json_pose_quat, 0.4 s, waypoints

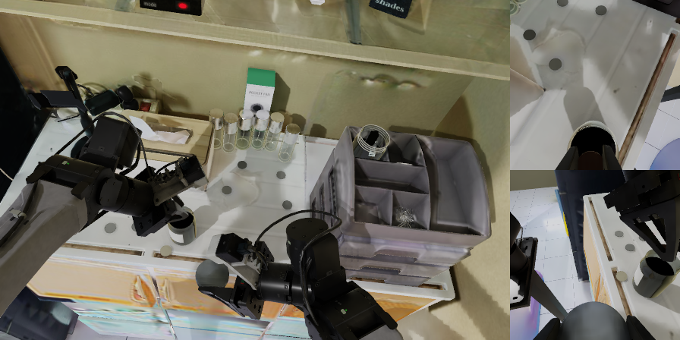R 170 16 126, 15 88 -44, 98 -18 -2, 53. L 285 93 109, 29 -56 -78, -88 -47 1, 22. Camera -8 -2 698, 56 -5 -82, 8 -99 12
{"right": {"position": [0.170, 0.016, 0.126], "rotation": [0.346, -0.656, -0.538, -0.400], "gripper": 0.053}, "left": {"position": [0.285, 0.093, 0.109], "rotation": [0.176, 0.809, -0.484, 0.285], "gripper": 0.022}}

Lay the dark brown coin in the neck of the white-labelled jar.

{"right": {"gripper": 0.013}, "left": {"position": [0.282, 0.088, 0.099], "rotation": [0.182, 0.801, -0.489, 0.294], "gripper": 0.017}}
